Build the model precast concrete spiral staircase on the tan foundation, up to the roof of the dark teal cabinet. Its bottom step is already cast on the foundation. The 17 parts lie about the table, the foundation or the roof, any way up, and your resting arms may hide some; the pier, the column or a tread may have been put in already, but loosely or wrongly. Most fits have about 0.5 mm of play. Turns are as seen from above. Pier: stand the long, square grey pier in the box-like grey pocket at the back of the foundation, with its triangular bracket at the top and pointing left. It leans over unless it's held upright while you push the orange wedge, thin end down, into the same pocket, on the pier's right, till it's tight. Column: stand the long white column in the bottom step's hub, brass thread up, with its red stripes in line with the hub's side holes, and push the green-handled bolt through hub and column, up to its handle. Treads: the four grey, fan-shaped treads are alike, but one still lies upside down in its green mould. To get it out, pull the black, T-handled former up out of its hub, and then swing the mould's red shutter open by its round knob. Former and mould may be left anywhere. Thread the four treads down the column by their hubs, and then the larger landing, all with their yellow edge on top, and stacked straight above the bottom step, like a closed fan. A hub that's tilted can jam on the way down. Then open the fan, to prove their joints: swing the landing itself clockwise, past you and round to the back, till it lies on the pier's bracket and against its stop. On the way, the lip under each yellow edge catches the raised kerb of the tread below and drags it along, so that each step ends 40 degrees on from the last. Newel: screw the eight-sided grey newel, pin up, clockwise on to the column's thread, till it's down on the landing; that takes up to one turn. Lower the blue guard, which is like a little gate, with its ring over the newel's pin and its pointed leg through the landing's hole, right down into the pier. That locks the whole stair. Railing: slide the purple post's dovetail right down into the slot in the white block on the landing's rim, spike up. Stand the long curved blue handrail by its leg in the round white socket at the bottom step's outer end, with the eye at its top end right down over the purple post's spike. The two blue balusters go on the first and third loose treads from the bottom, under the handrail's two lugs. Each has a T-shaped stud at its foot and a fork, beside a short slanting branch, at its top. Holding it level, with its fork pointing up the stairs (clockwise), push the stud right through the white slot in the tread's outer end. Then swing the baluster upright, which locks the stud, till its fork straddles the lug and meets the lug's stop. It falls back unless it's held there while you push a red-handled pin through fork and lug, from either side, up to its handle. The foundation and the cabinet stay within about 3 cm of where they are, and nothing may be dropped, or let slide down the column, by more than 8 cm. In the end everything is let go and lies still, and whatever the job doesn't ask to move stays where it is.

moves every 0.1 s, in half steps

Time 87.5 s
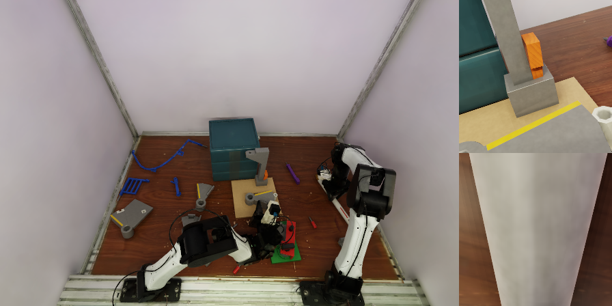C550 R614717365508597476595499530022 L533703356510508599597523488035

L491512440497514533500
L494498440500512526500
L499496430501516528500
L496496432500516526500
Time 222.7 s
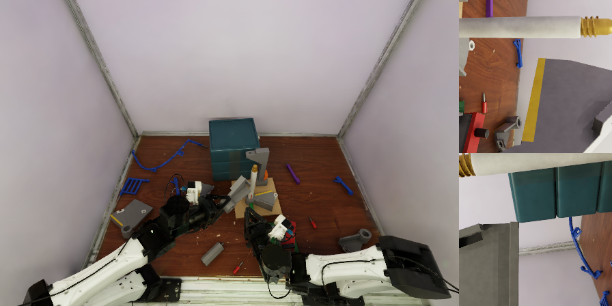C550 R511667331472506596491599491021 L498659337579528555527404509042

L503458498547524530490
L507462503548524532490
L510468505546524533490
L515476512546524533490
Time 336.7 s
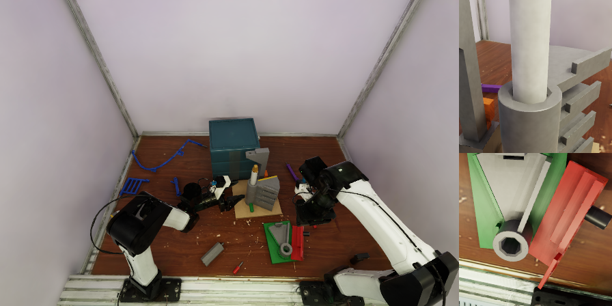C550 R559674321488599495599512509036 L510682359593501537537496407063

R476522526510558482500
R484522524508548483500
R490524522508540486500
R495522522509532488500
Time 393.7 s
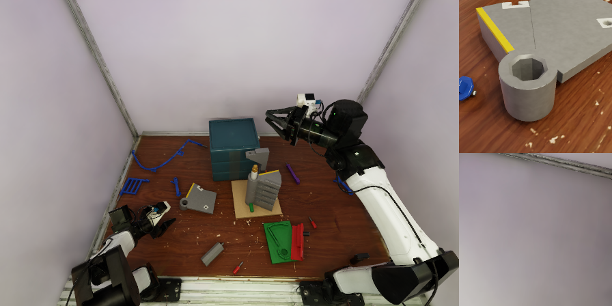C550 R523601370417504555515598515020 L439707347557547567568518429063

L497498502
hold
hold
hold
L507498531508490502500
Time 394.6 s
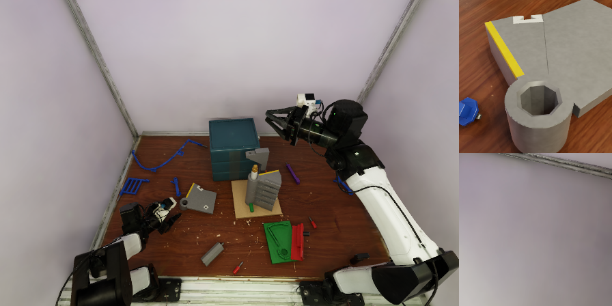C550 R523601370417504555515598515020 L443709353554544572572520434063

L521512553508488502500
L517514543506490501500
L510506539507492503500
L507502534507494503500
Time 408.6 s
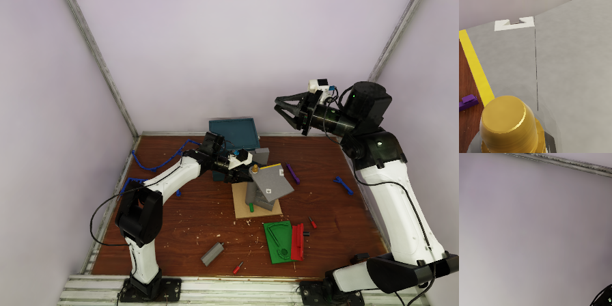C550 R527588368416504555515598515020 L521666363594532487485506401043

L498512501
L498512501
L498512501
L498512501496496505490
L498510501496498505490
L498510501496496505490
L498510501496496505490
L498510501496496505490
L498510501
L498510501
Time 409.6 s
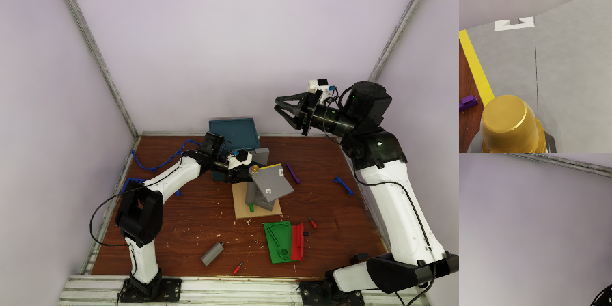C550 R527588368416504555515598515020 L521666363594531487485506401043

L498510501
L499510503
L499508503
L500508500
L500508500
L500508500
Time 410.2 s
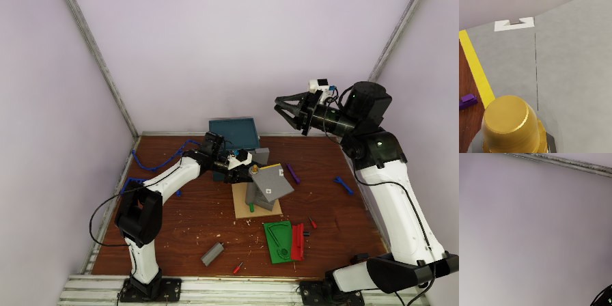C550 R527588368416504555515598515020 L521666363594531488485506401043

L500508500498500501522
L500508500498500501522
L500508500498500501520
L504488500502504496500
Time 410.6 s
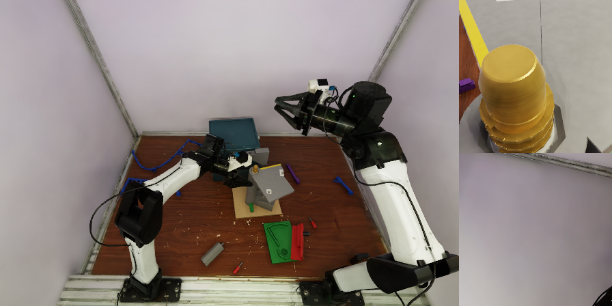C550 R527588368416504555515598515020 L520670363593536490488503401063

L507480500505506492500
L507478500505506492500
L507478500505506492500
L506478499505506492500
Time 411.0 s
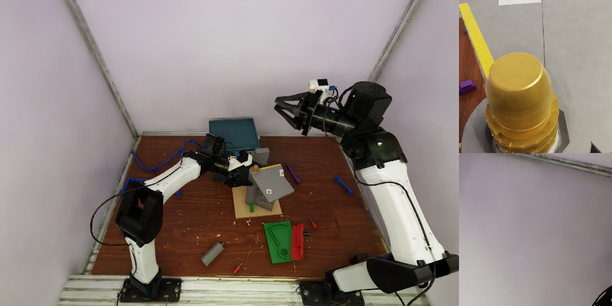C550 R527588368416504555515598515020 L521669363593535489487503401063

L503484498503504493500
L503492498502504496500
L502496499
hold
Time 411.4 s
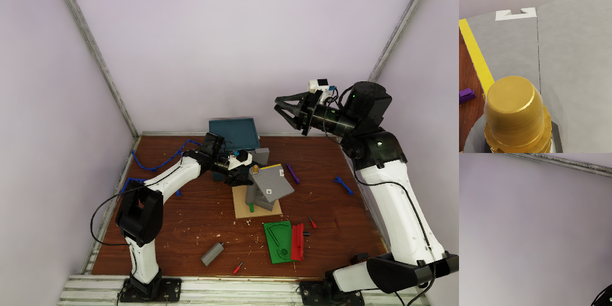C550 R527588368416504555515598515020 L521667363594533488485504401063

hold
hold
hold
R504528495501496486480 L483498499
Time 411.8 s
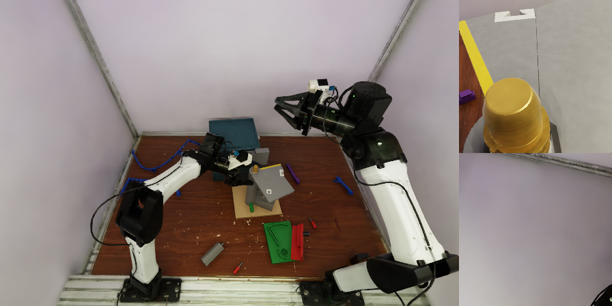C550 R527588368416505555515598515013 L521667363594533487485505401063

R508554490501492471480 L465494496497502502500
R517580485502488457495 L450486495
R523596481504486449500 L443476495494500501500
R529604478505484443500 L448458485494500501500
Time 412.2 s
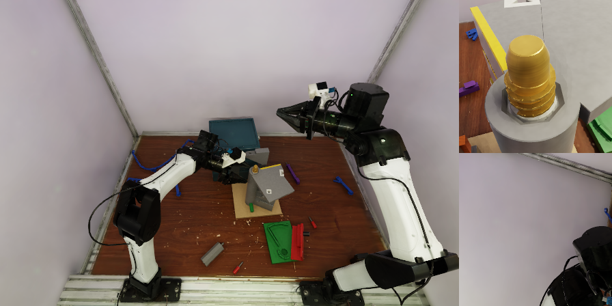C550 R530597367417518553532593518000 L515666365593533488486503401063

R529608475506482440500 L454440474492500502500
R529604475506482440500 L460414466494502501500
R529602475507482442500 L462394460
R524580478505486455500 L468412463
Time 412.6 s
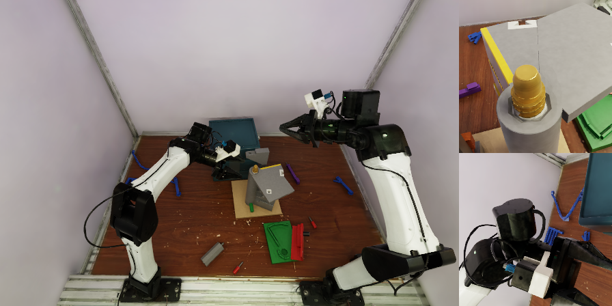C550 R534610365421538548553581524000 L510656364593533487486503401063

R525574480506488456500 L472416466
R527572483505488455500 L475420471492500502500
R525564487504490460500 L479428478492500502500
R528572488505490455500 L485434491494500501500
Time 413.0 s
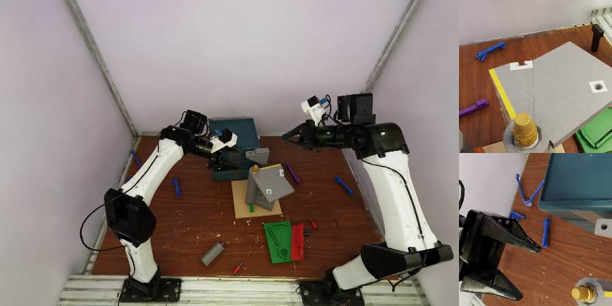C550 R538618364427550547566569530000 L508642362594532488485507401063

R528580485505488450500 L491450501490500504500
R532590483506486445500 L497468511492500502500
R536602482504486441500 L498482513492498502500
R535606481503486440500 L495498503490498504500
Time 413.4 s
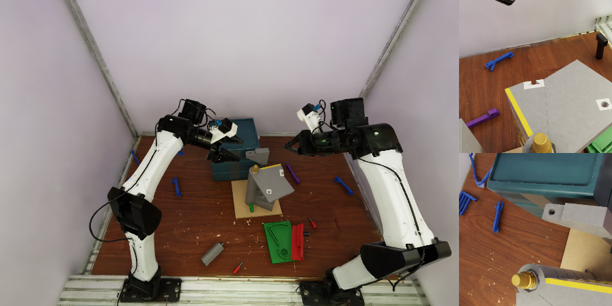C550 R543630365439565546579550535000 L508634365594532489485509402063

R537598477506486440500 L494504499490498504500
R538586474508486441500 L493506497490498504500
R540578473510486440500 L495508496490498504500
R536570475510486444500 L493506497492498502500
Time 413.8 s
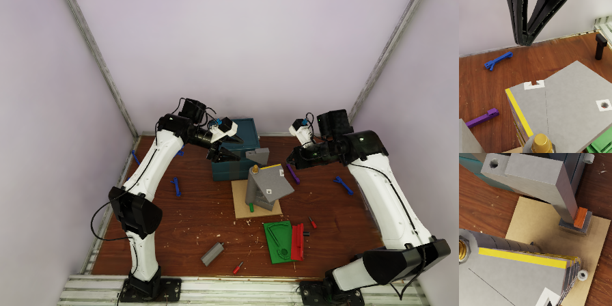C550 R547644362457579544588526541000 L508634365594532489485508401063

R534568479511488449500 L493506497492498502500
R530556484510490459500 L496506498492498502500
R523544488510490466500 L496506498494500501500
R517536494509492476500 L499504498
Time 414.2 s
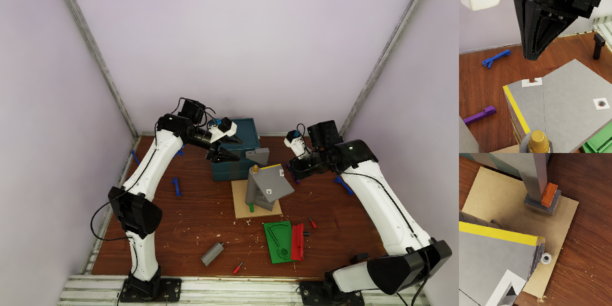C550 R551654361470585544589507545000 L508635365594533488486506401063

R512538493507494481500
R509536492506494487500
R505522490504494491500
R503514489503496493500
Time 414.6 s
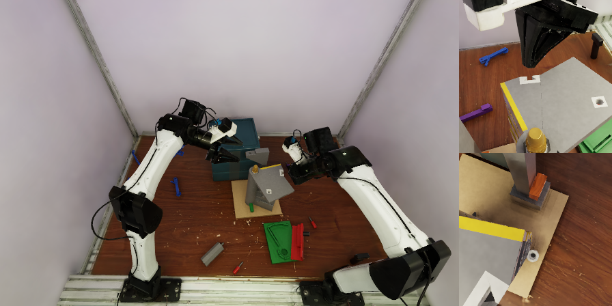C550 R552659361475585546588501547000 L507635365594533488486504401063

R502514487
R501520483498496497500
R502522480
R502520480
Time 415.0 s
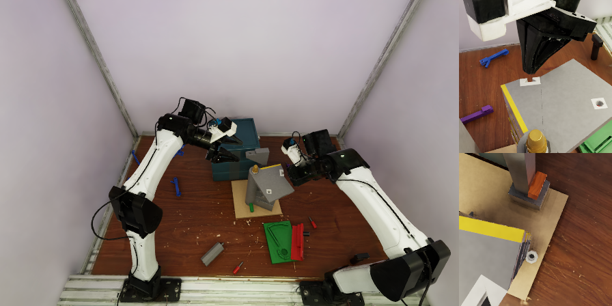C550 R552661361475586545588501547000 L507635365594532488486505401063

R504520479496496498500
R503512482
R502506485
R502506485
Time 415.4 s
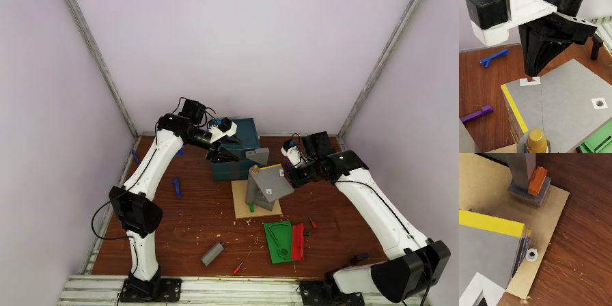C550 R552663361476586545588501547000 L507635365594532488486504401063

R501506483
R501506483
R502504485
R500502488
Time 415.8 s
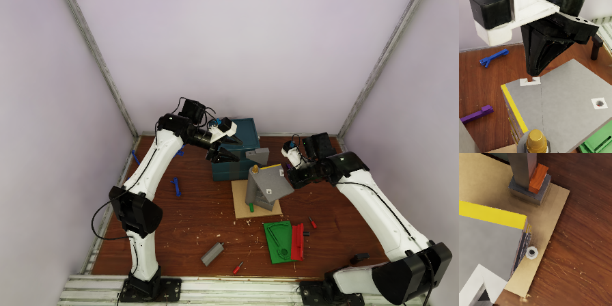C550 R552663360475586545588500548000 L507635365594532488486504401063

R501504490
R499506491
R500506493
R500502496
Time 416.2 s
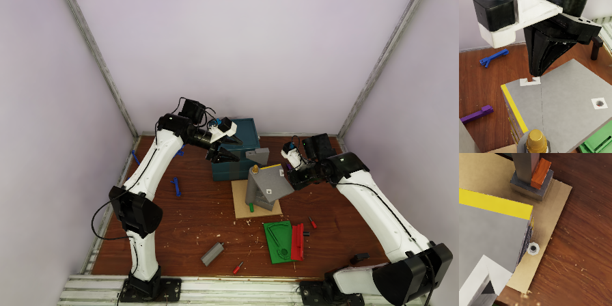C550 R552663359476586544588500548000 L507635365594532488486504401063

hold
hold
hold
hold
R490498495
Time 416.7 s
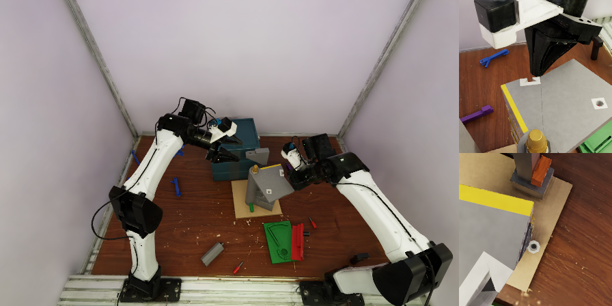C550 R552664358476587544587500549000 L507635365594532488486504401063

R482498490500504500500
R482500471
R492502456498508501500
R495504442498512501500
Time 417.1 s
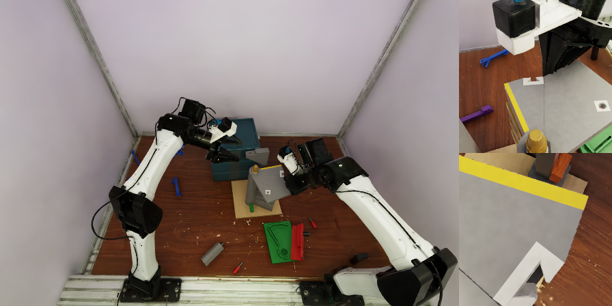C550 R549663353475586544586500550000 L507635365594532488486504401063

R492502434498512501500
R477504436497512499500
R469506442497514499500
R458508451497514499500
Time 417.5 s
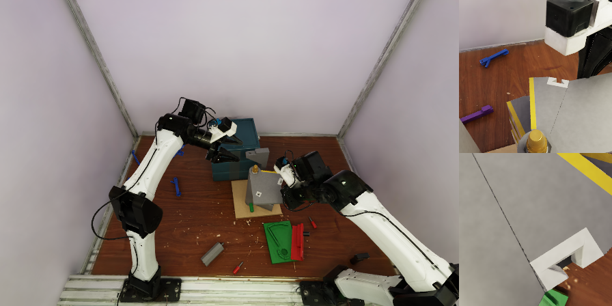C550 R543663341474586544586500551000 L507635365594532488486504401063

R455508457497516499500
R450506468500516500500
R448504476500516500500
R464504491500516500500
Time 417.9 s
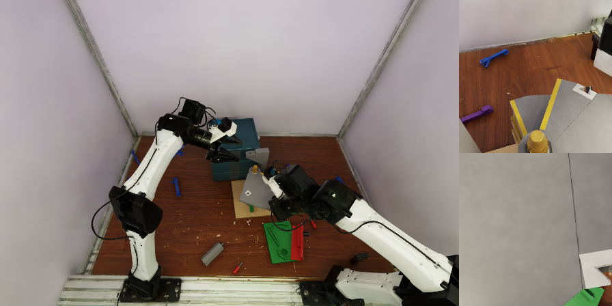C550 R533664333473587542585501552000 L507635365594532488486504401063

R467502504500516500500
R466494509503514501500
R460490508504510502500
R461490510504510502500
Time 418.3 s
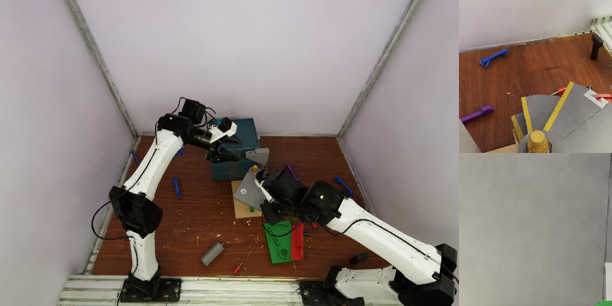C550 R528665331475587541586501551000 L507635365594532488486504401063

R475490513506510501500
R477490516506510501500
R480490517506508501500
R477490516504506502500
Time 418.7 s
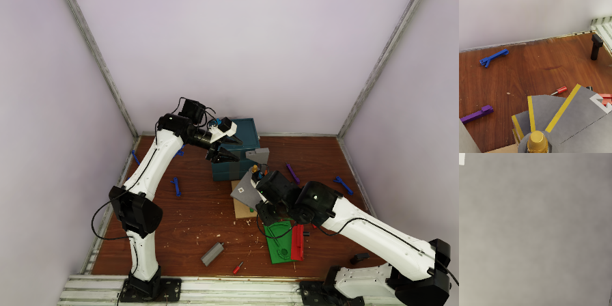C550 R525664331475587542586501550000 L507635365594532488486504401063

R476492515504506502500
R474492516506506501500
R477492516506506501500
R483492518506506501500
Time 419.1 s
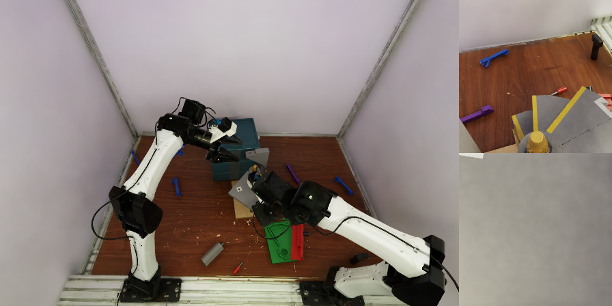C550 R522665330475588541586501551000 L507635365594532488486504401063

R487490517506506501500
R490490518506506501500
R490490518506506501500
R492490517506506501500
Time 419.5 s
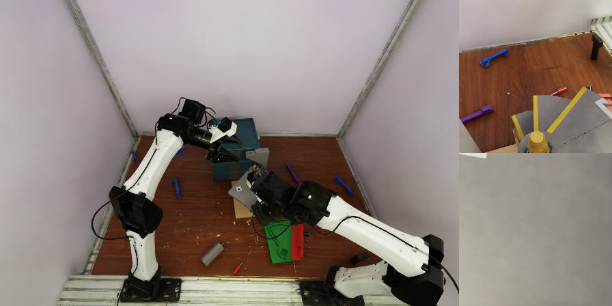C550 R522664330475588541586501551000 L507635365594532488486504401063

R492490517506506501500
R495492515504506502500
R497496511504504502500
R498496508
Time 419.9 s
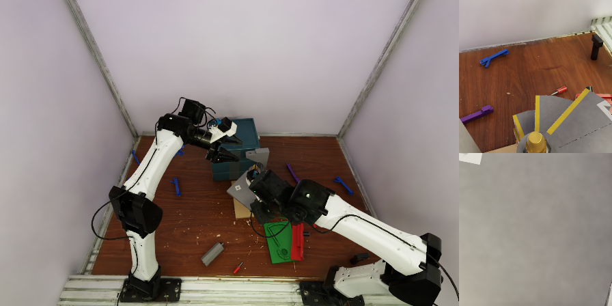C550 R521664332476587543587500549000 L507635365594532488486505401063

R497498507
R498498504
R498498504
hold
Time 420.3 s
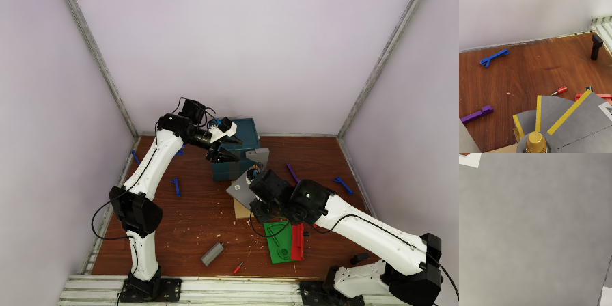C550 R521663332475586544587500549000 L507635365594532488486505401063

hold
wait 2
R515490486498500497500
R531478474496502493500
R537458477497504495500 L499500503501498502500
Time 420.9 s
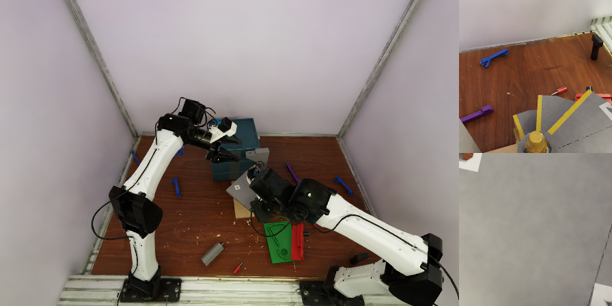C550 R522661332476586544588500548000 L507635365594532488486505401063

R541442479497504495500 L501500506
R550446481500506496500 L509500506500488504460
R558456483500508496500 L517502504498480508460
R568474481499508494500 L523506491493466516460
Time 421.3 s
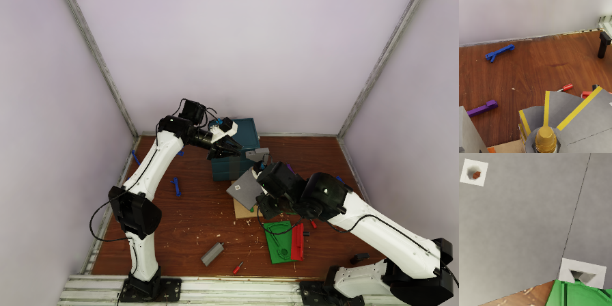C550 R525652331475585547589501546000 L508638367593535492491502400019

R574476483499510494500 L526492474493458519475
R574476483501510497500 L530482458494450520486
R572476484502510496500 L528482457494446520500
R572482484502510496500 L525498464492440521500
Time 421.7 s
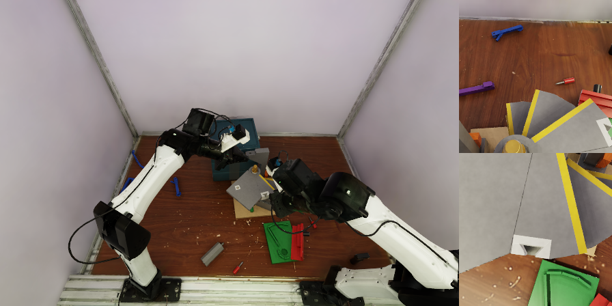C550 R534647331477583550591501541000 L514637358589545506508498400000

R572486484502510496500 L523512472489438523500
R572492484502508496500 L520522476487436524500
R572498484501508494500 L516526476489436523500
R571510482500506493500 L512528474490436522500
